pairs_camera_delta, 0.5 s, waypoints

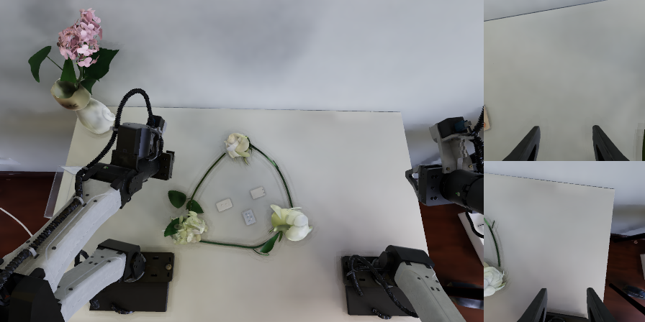R 357 25 578, -7 -18 98, 99 -10 5, 39. L -211 -10 766, 10 -19 98, 98 18 -6, 53. Camera 786, 1 -35 -94

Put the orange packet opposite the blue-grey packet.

R: position x=-1 y=+0 z=-1 rotation rx=-0.4 ry=+0.4 rz=+0.0 grip=+1 | L: position x=-129 y=-3 z=+37 rotation rx=+5.8 ry=-9.7 rz=-24.4 grip=+1
